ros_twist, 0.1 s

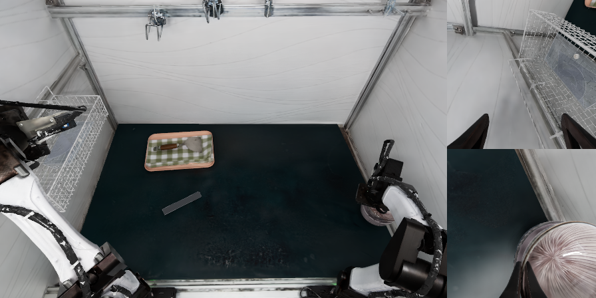R 292 -464 95, 35 -30 -89, -43 -89 13, 5. L 282 503 487, 87 29 -41, -36 -20 -91, 79. Camera -129 61 886, 64 -1 -77, -1 -100 0

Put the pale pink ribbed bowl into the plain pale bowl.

right_twist: {linear: {x: 0.000, y: 0.000, z: 0.000}, angular: {x: 0.00, y: 0.00, z: 0.00}}
right_gripper: {position: 0.000}
left_twist: {linear: {x: 0.000, y: 0.000, z: 0.000}, angular: {x: 0.00, y: 0.00, z: 0.00}}
left_gripper: {position: 0.080}
